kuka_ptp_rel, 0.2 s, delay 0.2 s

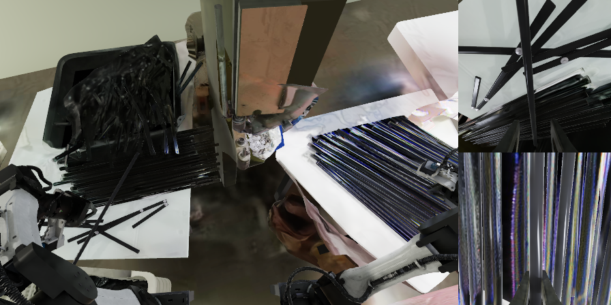R joints -64 132 118 -74 -18 -113, 252 -615 72, 29 11 -95, 75 -65 16, 10. L joints 40 98 73 -63 13 -113, 265 398 87, 18 -16 -97, 47 88 -5, 33. Camera 54 12 798, 45 -3 -89, -7 -100 0

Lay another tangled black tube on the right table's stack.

R: PTP_REL {A1 -0.08, A2 -0.21, A3 -0.21, A4 0.19, A5 0.09, A6 -0.07}
R: GRIP(0.0)
L: PTP_REL {A1 -0.13, A2 0.18, A3 0.04, A4 -0.20, A5 -0.25, A6 -0.25}
L: GRIP(33.9)
